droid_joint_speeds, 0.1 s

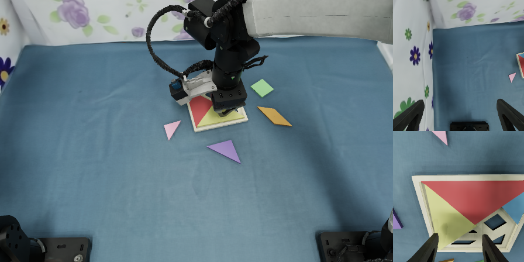R joints 40 124 93 -57 1 -61, 319 -44 32, 3 1 -100, 98 20 3, 55. L joints 12 78 99 -85 6 12, 277 351 316, 46 -1 -89, -2 -100 0, 94. Camera -5 31 497, 47 -3 -88, -2 -100 3

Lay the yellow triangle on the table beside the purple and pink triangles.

[-0.01, 0.00, 0.02, -0.02, 0.00, -0.01, 0.41, 0.00, 0.00, 0.00, 0.00, 0.00, 0.00, 0.00]
